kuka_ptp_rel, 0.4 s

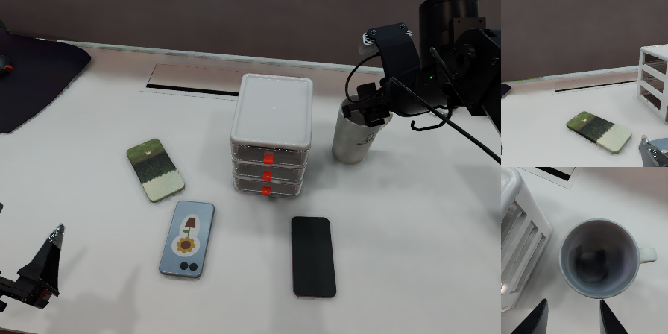R joints 11 117 114 -50 -8 -12, 520 -187 187, 55 24 -80, 42 -91 1, 36. L joints 0 0 1 4 10 3, 247 273 178, 98 -18 3, -18 -98 -4, 87. Camera 74 -48 601, 58 8 -81, 14 -99 0

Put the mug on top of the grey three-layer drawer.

R: PTP_REL {A1 0.08, A2 4.80, A3 7.72, A4 -5.13, A5 -0.33, A6 -0.62}
R: GRIP(34.9)
